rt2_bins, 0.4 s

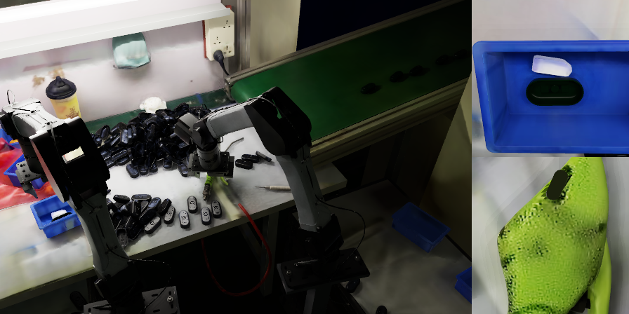R 374 -36 15, 31 -12 -94, -32 -95 2, 81. L 309 389 130, 10 5 -99, 34 -94 -1, 69. Camera -576 127 935, 73 -18 -66, -24 -97 0

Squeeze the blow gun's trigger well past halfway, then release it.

0 128 128 128 128 128 128 34 128 129 128 128 128 128 61
